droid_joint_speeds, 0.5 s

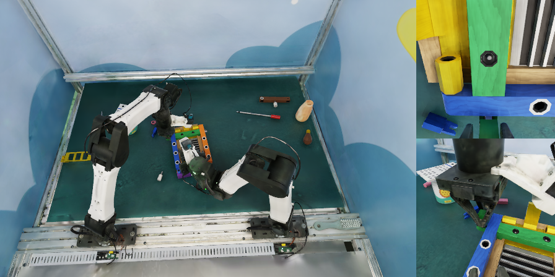R joints 61 106 33 57 30 8, 285 35 111, 84 49 -23, 50 -86 0, 15. L joints -28 127 108 -70 1 52, 385 101 73, 2 -1 -100, -98 -18 -1, 22. Camera -196 -40 946, 54 -3 -84, -5 -100 0

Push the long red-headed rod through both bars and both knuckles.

[-0.55, -0.68, 0.04, -1.21, -0.52, -0.72, 0.78, -0.01, -0.01, 0.20, -0.22, 0.01, -0.01, 0.77]
